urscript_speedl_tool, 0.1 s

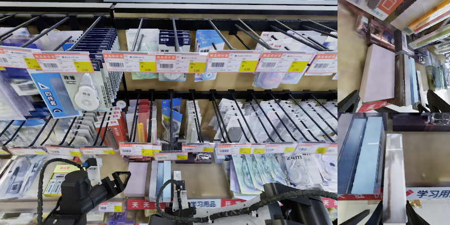R 47 699 251, 0 68 73, 100 -1 1, 30. L -169 631 310, 46 49 74, 71 -70 2, 93. Camera 749, 1 69 73, 100 -1 0

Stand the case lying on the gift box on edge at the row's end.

speedl(in_tool([0.000, 0.000, 0.000, 0.00, 0.00, 0.00]), a=5) # right
rq_move(207) # right
speedl(in_tool([0.000, 0.000, 0.000, 0.00, 0.00, 0.00]), a=5) # left
rq_move(0) # left
